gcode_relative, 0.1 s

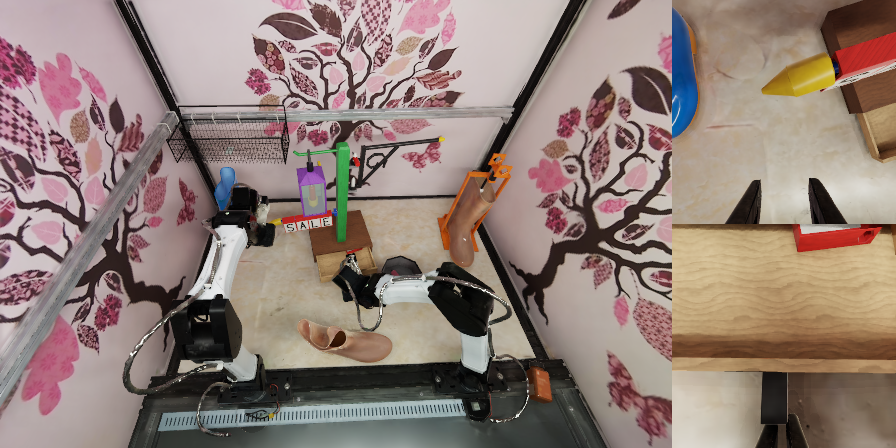R 306 3 30, 59 7 -80, 17 -98 4, 4. L 385 288 218, 47 -7 -88, -15 -99 0, 33. Camera -137 84 911, 64 -3 -77, -4 -100 0

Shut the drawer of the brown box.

T1 G91 G1 X12.4 Y1.6 Z-0.1 A0.1 B-0.1 C-0.1 S3.7
T2 G91 G1 X0.0 Y0.0 Z0.0 A0.0 B0.0 C0.0 S33.7
